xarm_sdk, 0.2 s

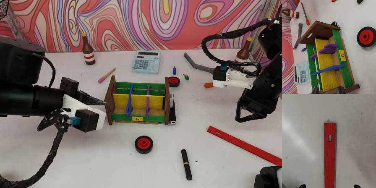R 201 -292 123, 12 16 -98, 81 -59 0, 49. L 169 72 182, 39 -73 -56, -58 28 -76, 22. Camera -127 -34 495, 74 2 -68, 0 -100 -3
right.set_servo_cartesian([200.5, -292.1, 123.4, 179.9, -11.6, 54.1])
right.set_gripper_position(435)
left.set_servo_cartesian([169.2, 71.9, 182.0, -126.4, -18.6, -138.7])
left.set_gripper_position(193)

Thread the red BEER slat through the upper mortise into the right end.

right.set_servo_cartesian([200.3, -291.8, 123.4, 179.8, -11.6, 54.2])
right.set_gripper_position(444)
left.set_servo_cartesian([169.2, 71.9, 182.8, -126.4, -18.6, -138.7])
left.set_gripper_position(195)
